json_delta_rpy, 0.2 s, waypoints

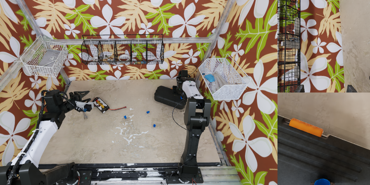R 518 -357 88, 40 -5 -92, -11 -99 0, 14. L 368 229 269, 76 -57 -31, -34 6 -94, 44. Camera -124 -64 874, 65 0 -76, -2 -100 -1

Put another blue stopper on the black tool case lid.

{"right": {"position": {"x": 2.0, "y": -0.5, "z": -4.7}, "rotation": {"roll": 0.2, "pitch": -0.3, "yaw": 0.4}, "grip": 0.00}, "left": {"position": {"x": -0.4, "y": -0.1, "z": 0.1}, "rotation": {"roll": 0.1, "pitch": 0.3, "yaw": -0.1}}}
